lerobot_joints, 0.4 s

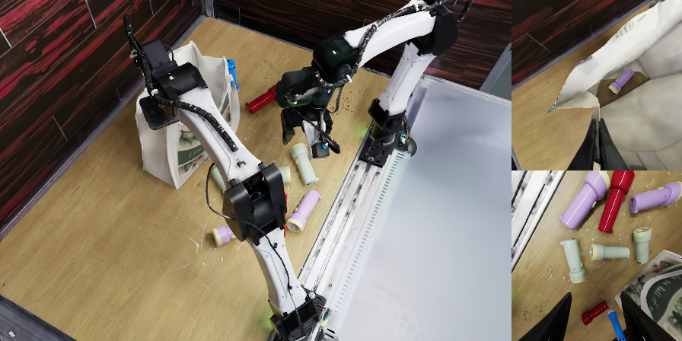R joints 51 81 70 -66 1 -77, 177 -81 156, 16 17 -97, 76 61 23, 65. L joints -29 120 132 -68 0 6, 453 67 252, 49 -24 -84, -54 -84 -7, 3. Camera -17 518 969, 25 -48 -84, -89 -46 0
{"right_j1.pos": 51.3, "right_j2.pos": 80.9, "right_j3.pos": 70.1, "right_j4.pos": -65.8, "right_j5.pos": 1.1, "right_j6.pos": -77.4, "right_grip.pos": 73, "left_j1.pos": -28.6, "left_j2.pos": 119.7, "left_j3.pos": 131.8, "left_j4.pos": -68.2, "left_j5.pos": -0.3, "left_j6.pos": 6.1, "left_grip.pos": 3}

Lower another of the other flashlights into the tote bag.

{"right_j1.pos": 57.0, "right_j2.pos": 79.0, "right_j3.pos": 61.4, "right_j4.pos": -62.2, "right_j5.pos": 2.4, "right_j6.pos": -73.3, "right_grip.pos": 73, "left_j1.pos": -28.9, "left_j2.pos": 119.7, "left_j3.pos": 130.9, "left_j4.pos": -69.2, "left_j5.pos": 0.2, "left_j6.pos": 5.5, "left_grip.pos": 0}
